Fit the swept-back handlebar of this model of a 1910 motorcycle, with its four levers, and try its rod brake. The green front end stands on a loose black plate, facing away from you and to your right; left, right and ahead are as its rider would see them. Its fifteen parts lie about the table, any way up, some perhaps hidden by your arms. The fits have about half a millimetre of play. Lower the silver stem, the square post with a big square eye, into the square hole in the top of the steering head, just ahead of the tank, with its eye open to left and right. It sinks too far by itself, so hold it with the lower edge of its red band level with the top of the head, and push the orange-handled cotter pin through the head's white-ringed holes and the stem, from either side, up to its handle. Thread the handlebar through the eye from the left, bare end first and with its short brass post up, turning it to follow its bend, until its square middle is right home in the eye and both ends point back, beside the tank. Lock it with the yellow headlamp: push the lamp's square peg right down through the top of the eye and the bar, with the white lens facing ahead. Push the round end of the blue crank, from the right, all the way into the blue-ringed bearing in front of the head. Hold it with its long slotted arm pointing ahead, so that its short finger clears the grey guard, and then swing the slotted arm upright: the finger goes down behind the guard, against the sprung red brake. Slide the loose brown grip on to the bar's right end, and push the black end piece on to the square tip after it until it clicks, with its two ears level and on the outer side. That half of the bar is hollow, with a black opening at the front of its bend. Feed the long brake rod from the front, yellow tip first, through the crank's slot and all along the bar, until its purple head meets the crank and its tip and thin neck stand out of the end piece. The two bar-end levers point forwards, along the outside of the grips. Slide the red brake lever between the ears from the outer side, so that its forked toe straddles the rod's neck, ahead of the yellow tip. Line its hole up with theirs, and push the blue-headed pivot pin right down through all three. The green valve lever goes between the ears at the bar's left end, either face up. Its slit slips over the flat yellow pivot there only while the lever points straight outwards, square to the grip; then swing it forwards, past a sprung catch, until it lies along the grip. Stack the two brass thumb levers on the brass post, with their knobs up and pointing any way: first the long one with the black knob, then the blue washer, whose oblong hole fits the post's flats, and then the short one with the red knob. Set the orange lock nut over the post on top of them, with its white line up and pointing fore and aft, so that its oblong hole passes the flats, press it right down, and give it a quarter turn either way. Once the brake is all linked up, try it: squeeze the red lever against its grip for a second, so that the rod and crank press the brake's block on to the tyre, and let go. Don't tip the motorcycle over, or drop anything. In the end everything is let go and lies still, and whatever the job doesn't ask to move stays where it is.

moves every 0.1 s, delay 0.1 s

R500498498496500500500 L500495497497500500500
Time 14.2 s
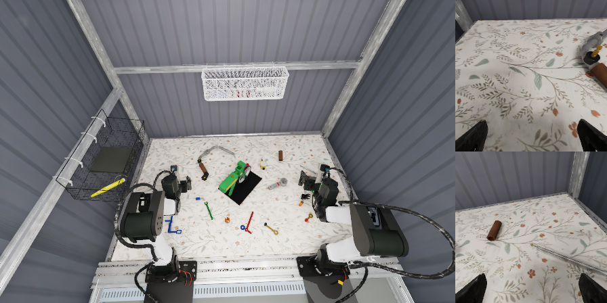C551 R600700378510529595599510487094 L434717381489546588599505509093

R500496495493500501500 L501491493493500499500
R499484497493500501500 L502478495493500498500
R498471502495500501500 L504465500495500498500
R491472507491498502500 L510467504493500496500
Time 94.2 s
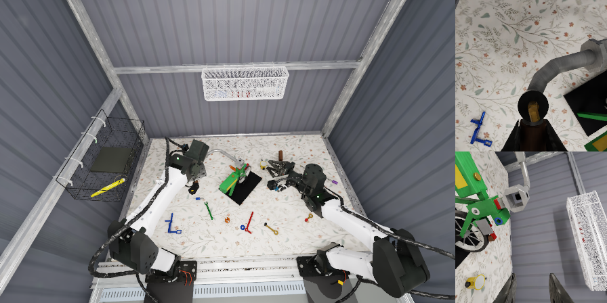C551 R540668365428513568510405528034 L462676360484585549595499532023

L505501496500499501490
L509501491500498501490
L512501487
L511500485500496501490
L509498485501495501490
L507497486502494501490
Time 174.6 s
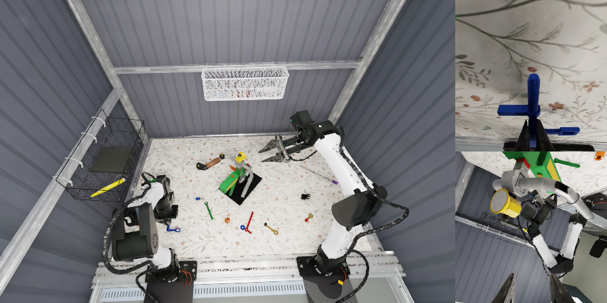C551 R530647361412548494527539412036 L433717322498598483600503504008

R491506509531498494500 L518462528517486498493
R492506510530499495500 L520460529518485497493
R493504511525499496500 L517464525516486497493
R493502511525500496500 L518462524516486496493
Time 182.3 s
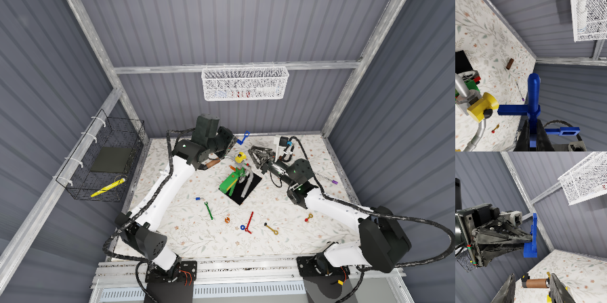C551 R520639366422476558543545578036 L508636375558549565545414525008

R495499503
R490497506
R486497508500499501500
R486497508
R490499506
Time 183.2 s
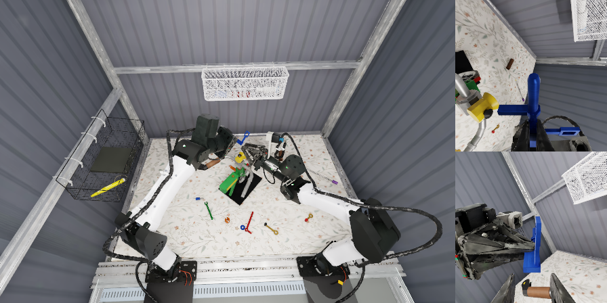C551 R514638369421476557542546578036 L508636375558549565545414525008

R494497505
R496498504
R497498503
R498499502
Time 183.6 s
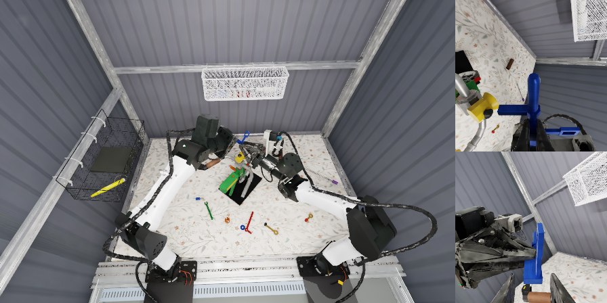C551 R512637370421476557542546578036 L508636375558549565545414525008

R498498502
R499499502
hold
hold
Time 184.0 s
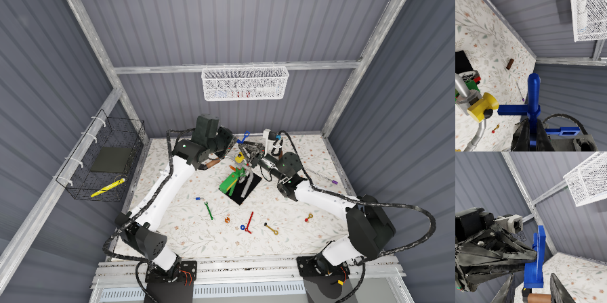C551 R511637371421476557542546578036 L508636375558549565545414525008

hold
R500500501500500500464
R500500500500500500464
R500500500500500500484
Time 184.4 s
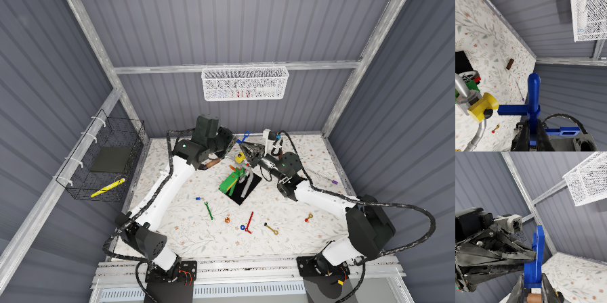C551 R511637371421476557542546578017 L508636375558549565545414525008

R501499500500500500484
R500500500500500500484
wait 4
L501500501500500500528
L501500501500500500528
L500500501500500500520
hold
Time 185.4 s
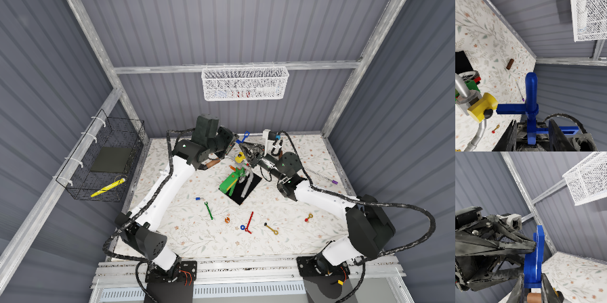C551 R511637371421476557542546578018 L508636375558549565545414525034

R501498500
R501498500
R501498500
R501498500
R501498500 L495497494
R501498500 L490494487499501500500
R501498500 L486490482
R500498499 L482485478
R501492507499500499490 L481482478
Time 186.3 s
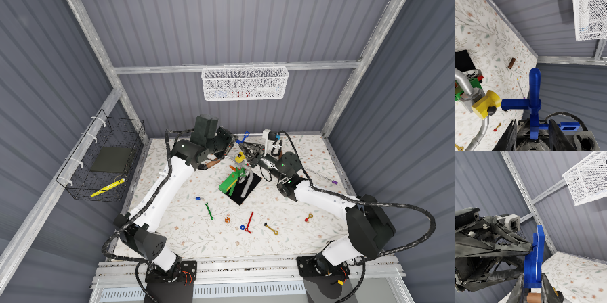C551 R511637371421476557542546578018 L506635373558550564546415525034

R501485516498500497490 L483482480501500499500
R499477525498501497490 L489487485
R498478531498502496490 L494491490
R497489528497502495490 L496493493
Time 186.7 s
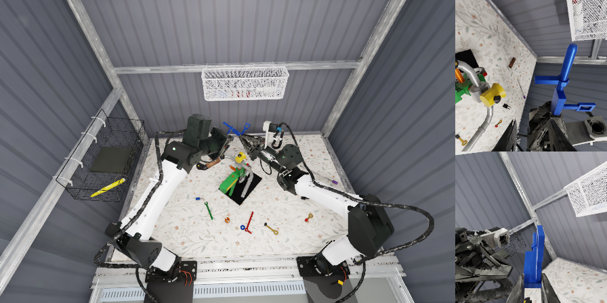C551 R511626377423473558543544579018 L503632369558550565545415525034

R497499532494502496490 L497494494
R499504538492502498490 L497493494
R500507533492501499490 L497493494
R510520525489500502490 L497493495
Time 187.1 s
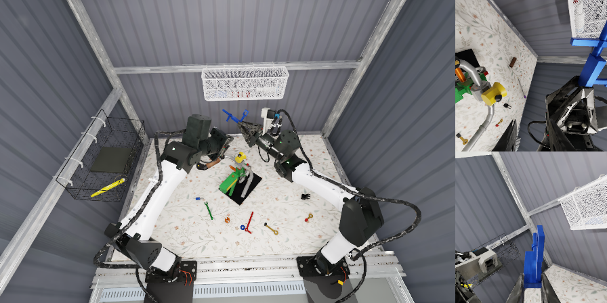C551 R510622388425475561547545576018 L502632369557550564546415526034

R519532516486499504490 L497493496
R524537513485499506490 L498495498
R528544509483498507490 L500498499
R529543503484498509490
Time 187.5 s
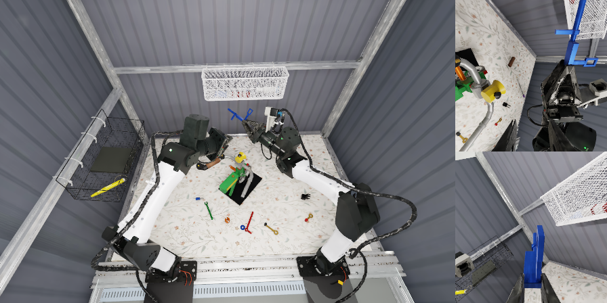C551 R517631394427481565546556569018 L502630368558549565545414525034

R529540498485497510490
R530535493486497511490
R532528489488497512490
R532523486489497513490
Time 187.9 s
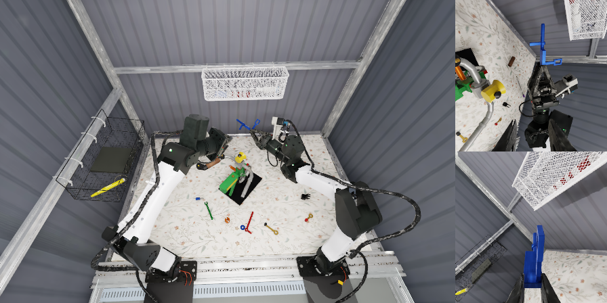C551 R526647396428488569542570557018 L502630368558549565545414525034

R533519483489497514490
R532516480490497514490
R531517478490497514490
R530518476490498514490
